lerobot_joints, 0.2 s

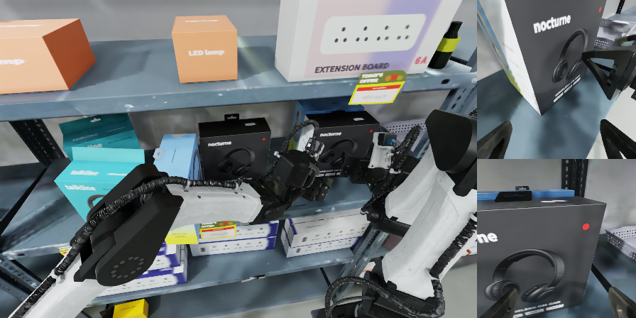R joints -32 101 16 78 -19 -2, 354 -470 131, 97 -23 -10, -23 -97 0, 94. L joints -66 147 113 15 -17 -5, 334 -307 114, 64 -70 -31, -74 -67 -2, 94. Camera -81 -36 547, 75 -13 -65, -17 -99 0
{"right_j1.pos": -32.0, "right_j2.pos": 100.9, "right_j3.pos": 16.4, "right_j4.pos": 78.1, "right_j5.pos": -18.7, "right_j6.pos": -1.8, "right_grip.pos": 100, "left_j1.pos": -65.8, "left_j2.pos": 147.0, "left_j3.pos": 112.9, "left_j4.pos": 15.3, "left_j5.pos": -17.4, "left_j6.pos": -4.6, "left_grip.pos": 100}

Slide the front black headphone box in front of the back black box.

{"right_j1.pos": -32.1, "right_j2.pos": 101.1, "right_j3.pos": 16.5, "right_j4.pos": 77.9, "right_j5.pos": -18.6, "right_j6.pos": -1.7, "right_grip.pos": 100, "left_j1.pos": -65.6, "left_j2.pos": 146.7, "left_j3.pos": 113.0, "left_j4.pos": 17.1, "left_j5.pos": -17.7, "left_j6.pos": -4.4, "left_grip.pos": 100}
